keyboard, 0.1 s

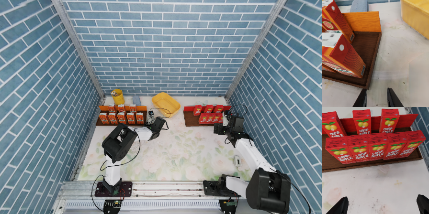R 413 741 455, 13 69 71, 99 -8 -10, 91. L -79 829 535, -28 56 78, 96 17 22, 28. Camera 890, 1 77 64, 100 -1 0

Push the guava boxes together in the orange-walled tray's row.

L> a1 f3 w2 x9
